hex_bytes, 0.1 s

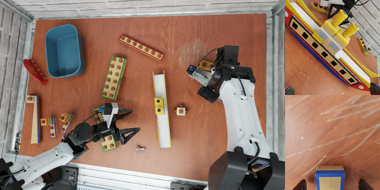R 164 677 90, 1 100 1, 61 -1 79, 67. L -141 613 -39, 90 30 31, 43 -62 -66, 93. Camera 696, -16 98 10, 99 17 0

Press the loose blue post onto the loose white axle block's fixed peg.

800800800800800800468800800800800800800012
